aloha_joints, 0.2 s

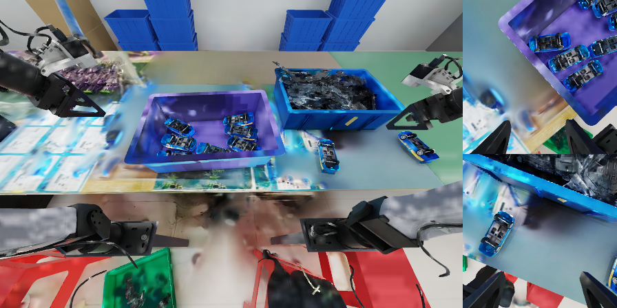R joints -45 92 83 -72 -20 -65, 266 -492 179, 34 16 -93, 36 -93 -3, 87. L joints 20 77 78 -75 24 55, 275 340 224, 35 -30 -89, -63 -78 1, 64. Camera -23 -1 458, 55 -1 -84, -2 -100 1
[0.344, 1.353, 1.354, -1.304, 0.423, 0.967, 0.69, -0.787, 1.613, 1.440, -1.255, -0.345, -1.133, 0.95]

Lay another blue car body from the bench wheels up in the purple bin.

[0.344, 1.353, 1.354, -1.304, 0.423, 0.967, 0.69, -0.965, 1.788, 1.665, -1.316, -0.456, -1.246, 0.95]
